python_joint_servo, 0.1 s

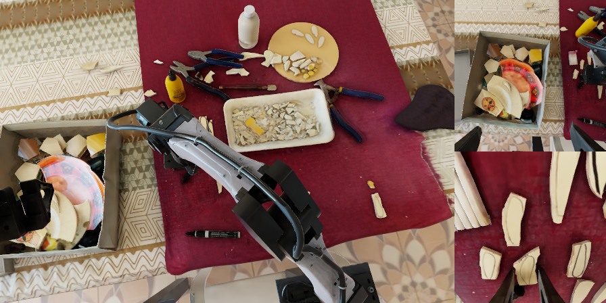R joints 37 136 112 -66 1 40, 367 45 15, 1 0 -100, -6 -100 0, 25. L joints 13 77 99 -84 6 12, 273 281 315, 50 3 -87, 2 -100 -2, 92. Camera 153 -22 743, 30 -4 -95, -17 -98 -1
right.servo_j([0.643, 2.369, 1.947, -1.152, 0.019, 0.705])
right.gripper.move(0.025)
left.servo_j([0.234, 1.336, 1.733, -1.465, 0.098, 0.206])
left.gripper.move(0.092)

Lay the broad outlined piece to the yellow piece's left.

right.servo_j([0.636, 2.213, 1.934, -1.147, 0.013, 0.707])
right.gripper.move(0.014)
